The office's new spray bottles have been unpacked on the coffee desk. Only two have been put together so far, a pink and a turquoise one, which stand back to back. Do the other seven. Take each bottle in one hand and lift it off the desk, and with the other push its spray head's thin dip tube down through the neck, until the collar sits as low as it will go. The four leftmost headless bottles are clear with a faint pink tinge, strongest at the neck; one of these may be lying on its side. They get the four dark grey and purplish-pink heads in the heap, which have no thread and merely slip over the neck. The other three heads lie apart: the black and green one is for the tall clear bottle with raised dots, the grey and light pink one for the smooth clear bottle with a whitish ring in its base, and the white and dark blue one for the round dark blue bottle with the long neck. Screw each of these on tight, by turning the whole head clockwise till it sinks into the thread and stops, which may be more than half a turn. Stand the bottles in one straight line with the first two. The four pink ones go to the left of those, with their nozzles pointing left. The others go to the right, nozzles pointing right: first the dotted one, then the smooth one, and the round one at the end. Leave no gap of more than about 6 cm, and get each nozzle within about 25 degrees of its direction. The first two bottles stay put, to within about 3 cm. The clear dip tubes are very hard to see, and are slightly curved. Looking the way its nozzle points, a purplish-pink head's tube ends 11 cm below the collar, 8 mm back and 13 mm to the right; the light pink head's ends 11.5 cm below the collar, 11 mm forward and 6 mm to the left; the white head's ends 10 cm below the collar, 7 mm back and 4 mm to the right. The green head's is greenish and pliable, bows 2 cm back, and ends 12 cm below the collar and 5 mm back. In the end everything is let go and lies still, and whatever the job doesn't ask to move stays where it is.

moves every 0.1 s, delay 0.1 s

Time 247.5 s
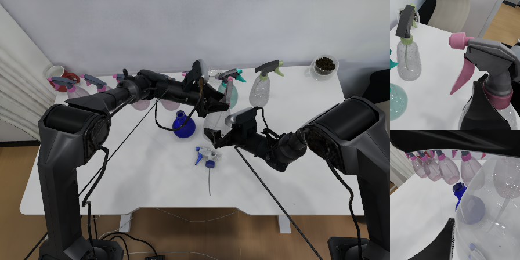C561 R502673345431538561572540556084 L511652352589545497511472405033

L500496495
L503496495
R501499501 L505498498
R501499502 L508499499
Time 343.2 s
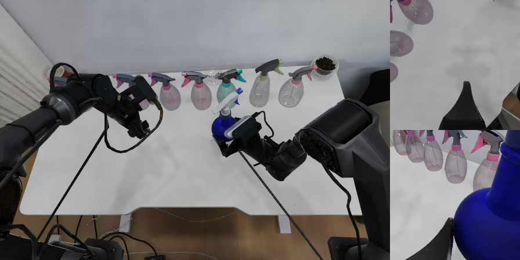C561 R511677345444543571579501562086 L449650337514597519556508418055

R536495507501506500490 L490499499503496497500
R541495508501507500490 L488499498504496497500
R532496505501506500490 L491499500503497497500
R532496505501506500490 L491499500503497497500
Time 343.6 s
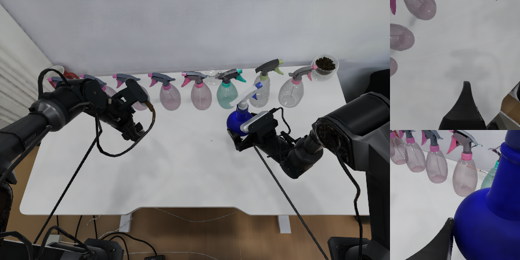C561 R523675347450543575584501555086 L446649336516596521560508420055

R535497507501506500490 L490498500504496497500
R541497509501507500490 L487498499504495497500
R531497506501505500490 L490499500504496498500
R531498506501505499490 L490499500503497498500
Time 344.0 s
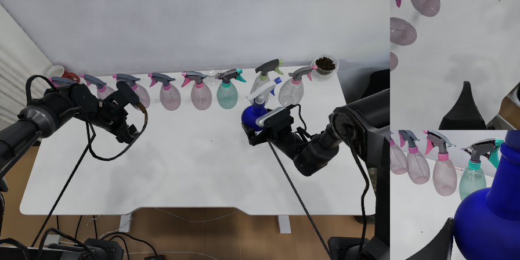C561 R535674351456542579588501548086 L442649334518596524564507423055

R533499508501506499490 L489499499503496497500
R540500510500507499490 L487499498504496497500
R531500507500505500490 L490499500504497498500
R531502508500505500490 L490499500504497498500
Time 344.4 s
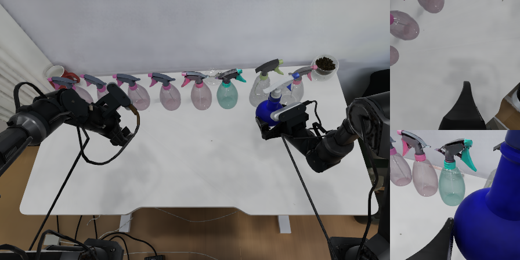C561 R546673354463542583591500541086 L438649333519595526567507426055

R532503509500506500490 L489499499503496498500
R538504513500507500490 L486499498503495497500
R529504510500505500490 L489499500503496498500
R530508510499505500490 L489499500504496498500
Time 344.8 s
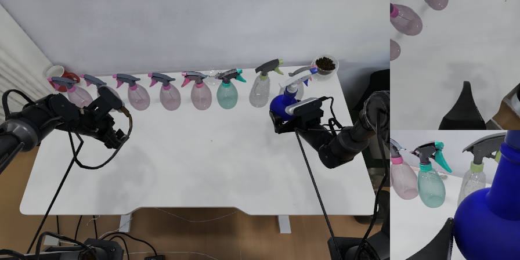C561 R558672358469541586594500534086 L435649331521594529570506429055

R532511511498506500490 L488499499504496498500
R537513514498507500490 L486499498504496497500
R529511510498505500490 L490499500503497498500
R528512511498505500490 L489499500503497498500
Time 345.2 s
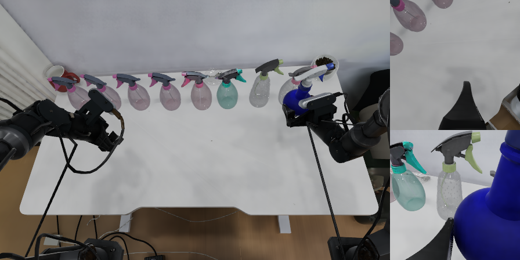C561 R569673362475541588596499527086 L431648330522592532573506432055

R530514513498506500490 L488499499503496498500
R535516516499507500490 L486499497503495498500
R527514512499505500490 L489499498503496498500
R527516513498505500490 L489499499503496498500
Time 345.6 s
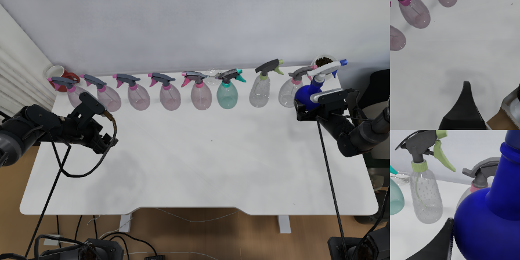C561 R580676367482540590598499520086 L427648329523591534576505435055

R528519515498505501490 L487499498503496498500
R532521518498506501490 L485499497503496498500
R525518513498505501490 L489499498503497498500
R523520514498505500490 L490500497502497498500
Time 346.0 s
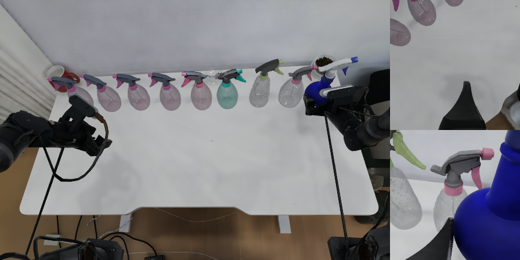C561 R589680373487540591599499514086 L423648328524589538579505439055

R523523518499505500490 L489500496502496497500
R526527521499505501490 L487500495502495497500
R521523515498504501490 L490500497502497498500
R517526516498504501490 L491500496502497497500
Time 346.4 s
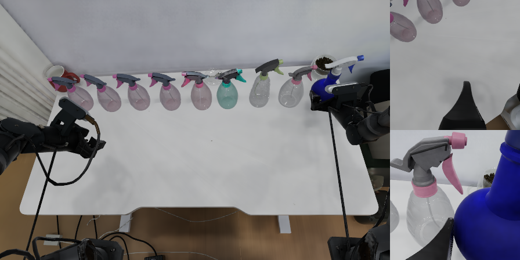C561 R598685380492540591600499509086 L418647327524588541582505443055

R514530519498503501490 L490500495502497497500
R513533521499503501490 L489500495502496497500
R511528516498503501490 L491500496501497497500
R507526511 L491500496501497497500
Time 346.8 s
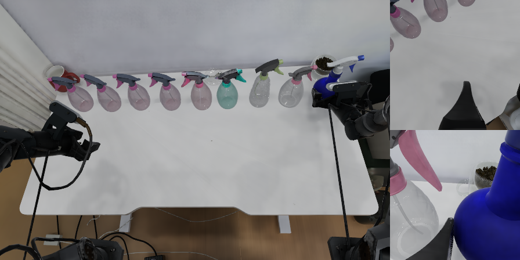C561 R603693387495541591600499506086 L415647325524586544584504446055

R504525508 L491500495502497497500
R503524506 L491500495502497497500
R502522504 L493500496501498497500
R501518503 L495500497
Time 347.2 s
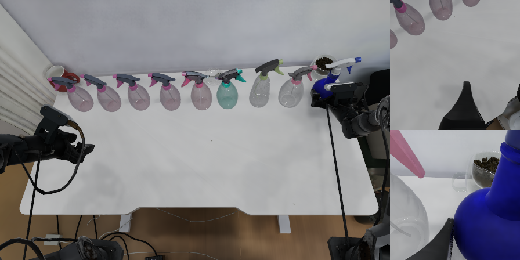C561 R604699390496541591600499505086 L411647324525585547586502450055

R500515501 L495500497501498498500
R499513499 L494500498501498498500
R499512498 L493501497501497497500
R499512497 L493501497501498497500
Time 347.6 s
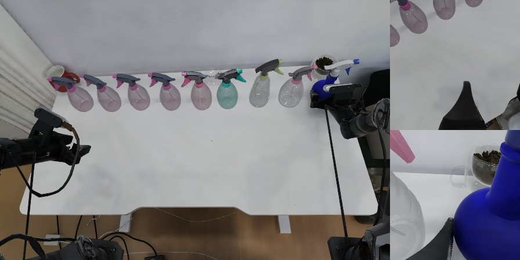C561 R605702391496542591600500505086 L409647323525584548588502452055

R499511497 L495501497501498498500
R499509498 L497502498
R499507498 L499502499
R499506498
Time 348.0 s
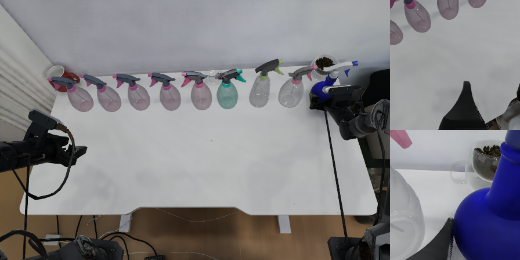C561 R605704391496542591600500505086 L407646322525583550589501454055

R499506498
R499505498 L501502500
R499504499
R499502499
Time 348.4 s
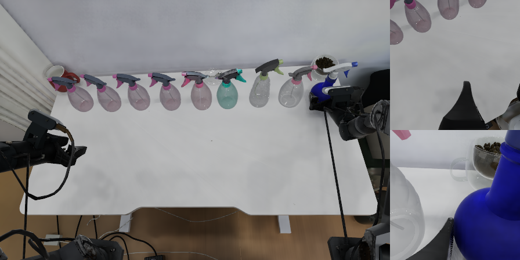C561 R605705391496543590600500505086 L407646322525583550589501454055

hold
hold
hold
hold
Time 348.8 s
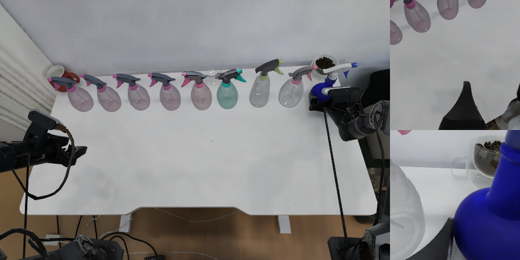C561 R605705391496542590600500505086 L407647322525583550589501454055

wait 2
R499502500
R499504500
R499504500500500500514
R500502501501500500513
R500502499500500500510
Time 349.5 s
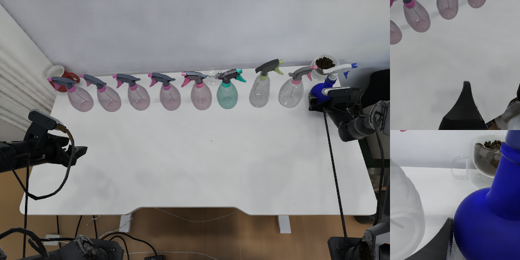C561 R604706391496542591600500505092 L407647322526583550589500454055

R500502498
R501497484
R502491470
R503492474
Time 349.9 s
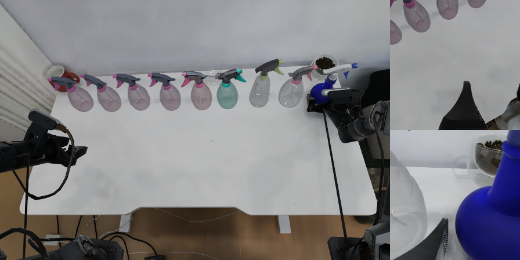C561 R604706388495542591600501505098 L407647322526583550589500454055

R506481470
R506472463
R505457457
R505448457
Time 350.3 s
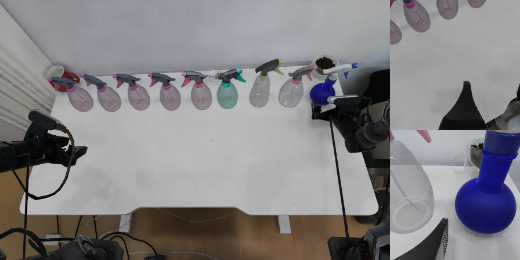C561 R605699377496542591600502504098 L407647322526583550589500454055

R503452467
R501462475
R500479485
R499492492
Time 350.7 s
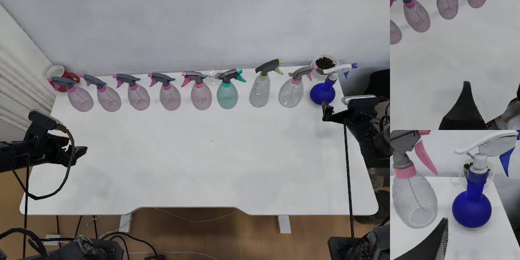C561 R606684367497541591600501503098 L407647322526583550589500454055

R499498496
R499500496
R499500496
R499500497
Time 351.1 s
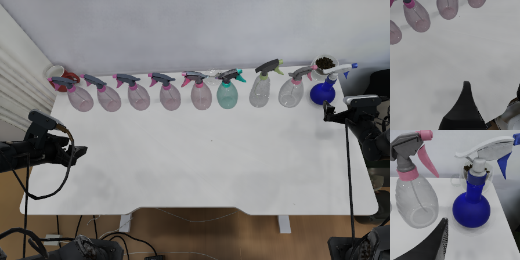C561 R606683366497541591600501503098 L407647322526583550589500454055

R499499498
hold
hold
hold
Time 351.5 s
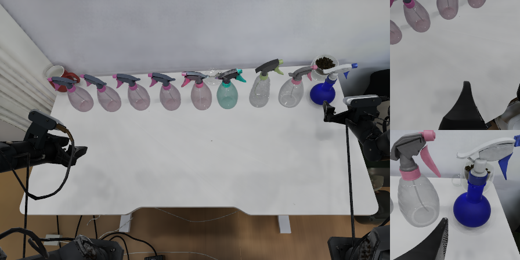C561 R605683366496541591600501504098 L407647322526583550589500454055

hold
hold
hold
hold
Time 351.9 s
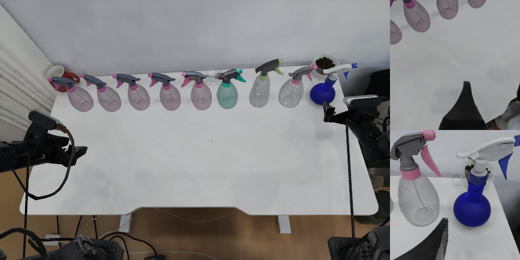C561 R605683366496541591600501504098 L407647322526583550589500454055

hold
hold
hold
hold
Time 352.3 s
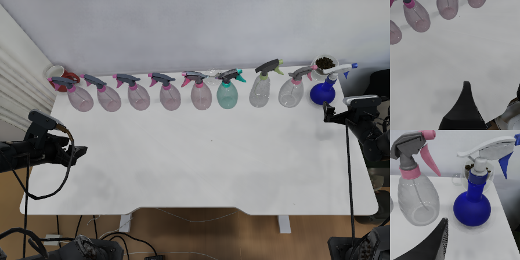C561 R605683366496541591600501504098 L407647322526583550589500454055

hold
hold
hold
hold
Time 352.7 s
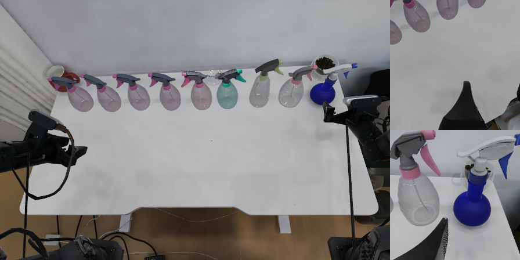C561 R605683366496541591600501504098 L407647322526583550589500454055

done
